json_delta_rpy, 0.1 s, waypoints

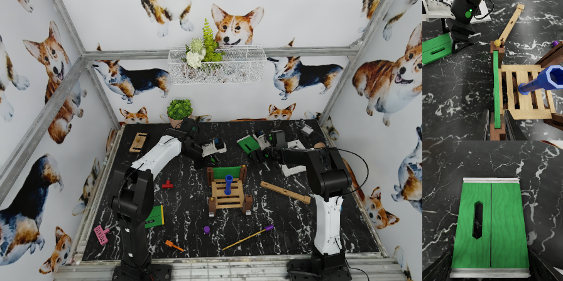R 522 -179 15, 61 34 -71, 49 -87 -1, 94. L 368 38 157, 1 -71 -70, -100 -2 1, 18. Camera -130 61 891, 64 -1 -76, -3 -100 -1

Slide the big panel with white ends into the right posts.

{"right": {"position": {"x": 7.4, "y": 4.1, "z": -1.6}, "rotation": {"roll": 0.0, "pitch": -0.4, "yaw": -0.1}}, "left": {"position": {"x": 0.2, "y": -0.1, "z": 0.1}, "rotation": {"roll": 0.0, "pitch": -0.1, "yaw": -0.3}, "grip": 0.18}}
